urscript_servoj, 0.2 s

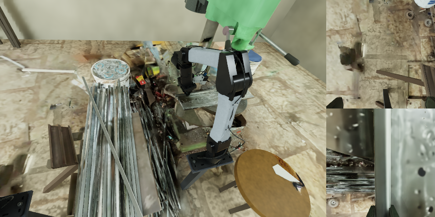R joints 9 109 86 -71 17 97, 343 -395 24, -2 -30 -95, -100 -4 3, 15. L joints 14 78 98 -84 6 11, 276 449 233, 45 0 -89, 1 -100 1, 92. Camera -181 -31 569, 60 -28 -75, -27 -95 14
servoj([0.1595, 1.9061, 1.4995, -1.2358, 0.2996, 1.6935]) # right
rq_move(215) # right
servoj([0.2367, 1.3647, 1.7187, -1.4709, 0.1064, 0.1983]) # left
rq_move(0) # left

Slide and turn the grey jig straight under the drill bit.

servoj([0.1428, 1.9492, 1.5602, -1.2451, 0.3141, 1.7023]) # right
rq_move(255) # right
